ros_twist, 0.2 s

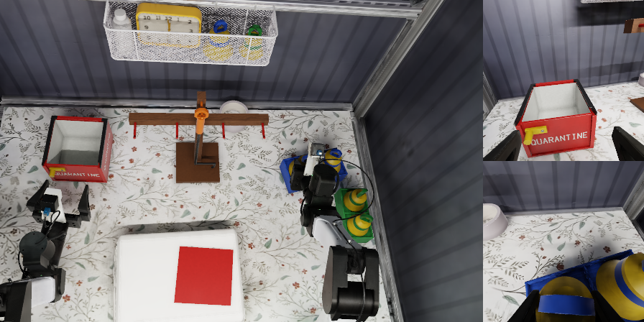R 507 -349 101, 86 -7 -50, -8 -100 0, 52. L 415 289 159, 99 -14 0, -14 -99 -7, 92. Camera 2 -2 1205, 42 -13 -90, -6 -99 12

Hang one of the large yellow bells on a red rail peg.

right_twist: {linear: {x: -0.009, y: 0.005, z: 0.148}, angular: {x: 0.00, y: 0.04, z: 0.00}}
right_gripper: {position: 0.011}
left_twist: {linear: {x: 0.000, y: 0.000, z: 0.000}, angular: {x: 0.00, y: 0.00, z: 0.00}}
left_gripper: {position: 0.092}
